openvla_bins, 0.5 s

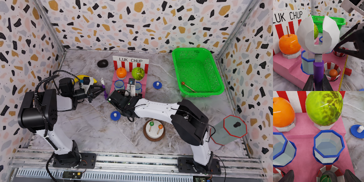R -25 11 864, 13 -41 90, 98 16 -7, 72. L -186 -12 857, 93 -25 28, 36 78 -51, 12. Camera 843, 2 -53 -85

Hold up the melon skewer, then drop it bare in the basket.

120 171 107 146 117 117 162 127 127 128 128 128 127 13
